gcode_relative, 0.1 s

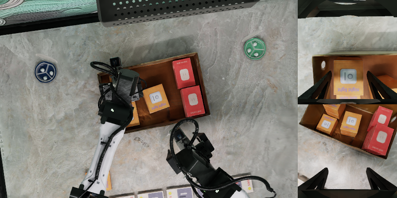R 301 -58 116, 47 24 -85, 46 -89 0, 90. L 520 111 64, 44 2 -90, 6 -100 1, 83. Camera 406 35 1273, 4 -1 -100, -14 -99 0

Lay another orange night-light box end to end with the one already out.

T1 G91 G1 X0.0 Y0.0 Z0.0 A0.0 B0.0 C0.0 S90.7
T2 G91 G1 X0.1 Y0.0 Z0.5 A0.0 B0.0 C0.0 S83.9
